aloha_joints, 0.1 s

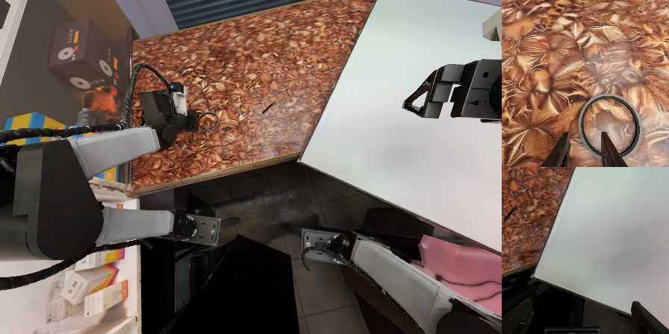R joints -13 78 99 -84 -6 -11, 276 -285 315, 46 -1 -89, -2 -100 0, 93. L joints 10 91 37 9 6 6, 388 284 65, 72 2 -69, 2 -100 0, 31. Camera 65 -6 567, 28 10 -95, 12 -99 -7
[0.173, 1.580, 0.654, 0.158, 0.105, 0.106, 0.33, -0.230, 1.357, 1.720, -1.463, -0.096, -0.188, 1.00]

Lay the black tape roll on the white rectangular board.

[0.180, 1.628, 0.642, 0.204, 0.108, 0.112, 0.34, -0.230, 1.357, 1.720, -1.463, -0.096, -0.188, 1.00]
